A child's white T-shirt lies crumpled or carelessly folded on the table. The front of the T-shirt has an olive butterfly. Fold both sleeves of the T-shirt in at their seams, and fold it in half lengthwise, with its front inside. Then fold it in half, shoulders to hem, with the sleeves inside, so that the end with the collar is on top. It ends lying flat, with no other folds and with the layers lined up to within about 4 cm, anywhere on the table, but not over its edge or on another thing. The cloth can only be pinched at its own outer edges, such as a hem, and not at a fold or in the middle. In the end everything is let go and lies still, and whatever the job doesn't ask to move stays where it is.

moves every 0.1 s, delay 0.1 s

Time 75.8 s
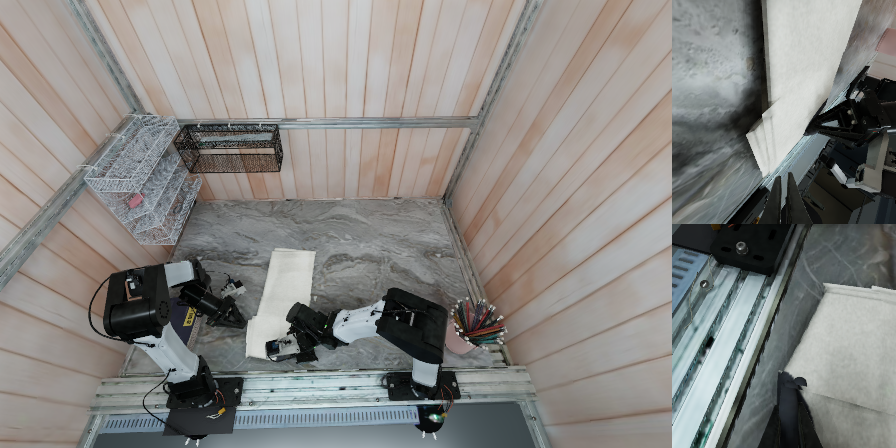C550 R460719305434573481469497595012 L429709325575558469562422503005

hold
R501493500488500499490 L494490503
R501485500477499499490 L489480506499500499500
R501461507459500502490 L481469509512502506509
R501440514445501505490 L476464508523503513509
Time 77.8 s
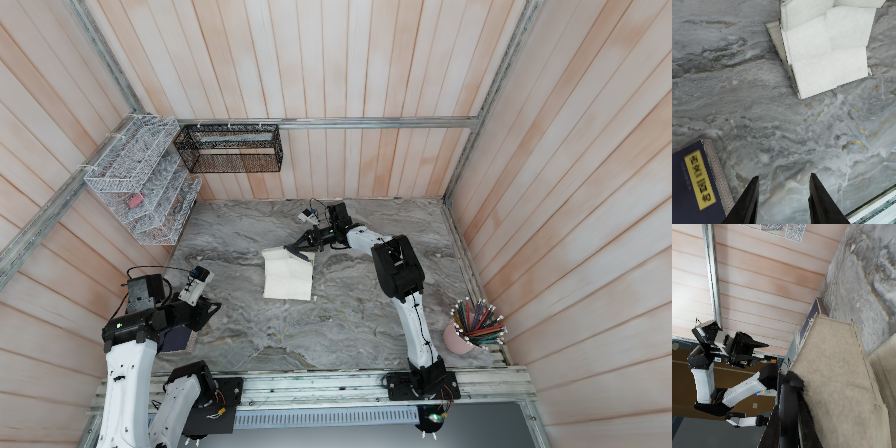C550 R463689384405507470501598518012 L414680331530577556589497455037

R502536550485506505490 L494498508502498502500
R502525537489504506490 L497499505
R502516526492502505490 L498498502
R503497514498501505490
R503491508501502504490
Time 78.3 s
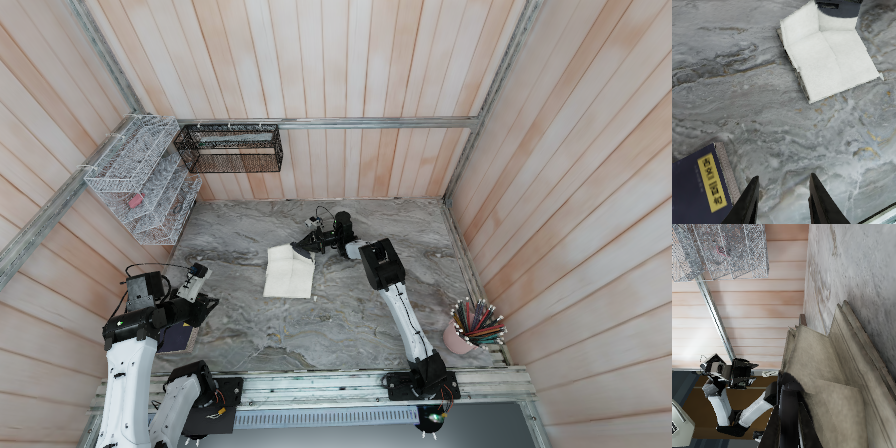C550 R463706397404499473500600497012 L412679333528577558590500457037

R503491504503502503490
R503491504504502503490
R503493505504502502490
R503494505505502502490
R502495505505502502490
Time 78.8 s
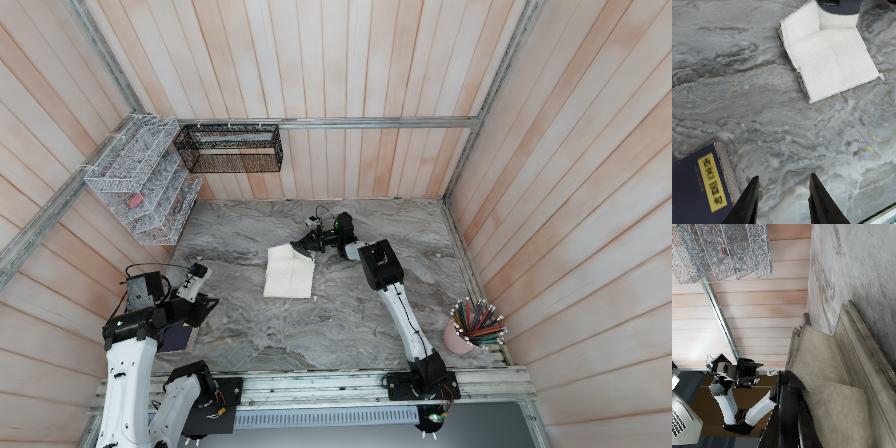C550 R463705397404498473499600495012 L412679333527577558590500457037

R502496504504502502490 L501498499
R501496504504502502490
R500497503502502501490
R499500502
R499501502
